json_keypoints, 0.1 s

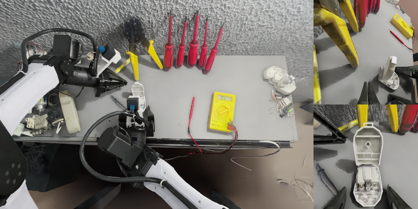R 383 125 14, 84 7 -54, 9 -100 1, 61. L 463 182 44, 11 -83 -54, -81 -39 44, 0. Camera 259 38 622, 23 5 -97, 7 -100 -3
{"right": {"points": [282.0, 117.2, 78.3, 379.2, 165.5, 13.1, 386.2, 84.7, 13.9]}, "left": {"points": [450.4, 281.6, 109.4, 455.2, 177.8, 48.5, 471.4, 185.7, 39.7]}}

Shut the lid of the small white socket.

{"right": {"points": [281.9, 117.2, 79.2, 379.4, 164.3, 14.0, 386.1, 85.7, 15.0]}, "left": {"points": [450.4, 281.6, 109.3, 455.2, 177.8, 48.5, 471.4, 185.7, 39.7]}}
